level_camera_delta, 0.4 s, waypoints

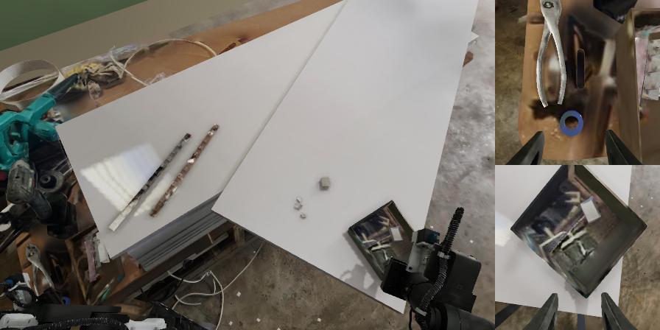R 337 660 109, 17 86 47, 93 2 -37, 42. L -573 880 67, -28 84 46, 83 -3 56, 59. Camera 970, 0 86 50, 100 0 0

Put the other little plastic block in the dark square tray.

R453505617509479497501 L542377523501499489499
